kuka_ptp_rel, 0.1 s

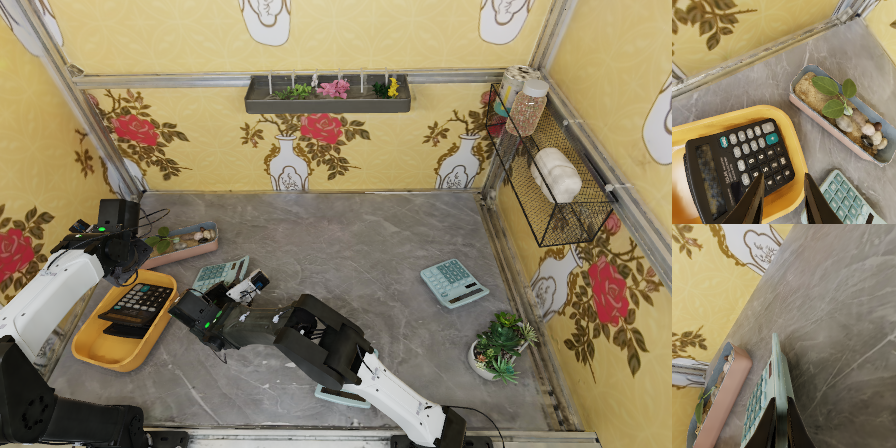R joints 67 140 104 -12 57 98, 353 158 72, 91 0 -41, -33 -58 -74, 9. L joints 0 81 65 -45 -25 -54, 337 379 185, 45 43 -78, 83 -52 19, 30. Camera -149 -120 859, 67 3 -75, 2 -100 -3

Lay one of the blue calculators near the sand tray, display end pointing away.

R: PTP_REL {A1 0.02, A2 -0.61, A3 0.93, A4 -1.81, A5 0.14, A6 -0.06}
R: GRIP(0.0)
L: GRIP(30.6)
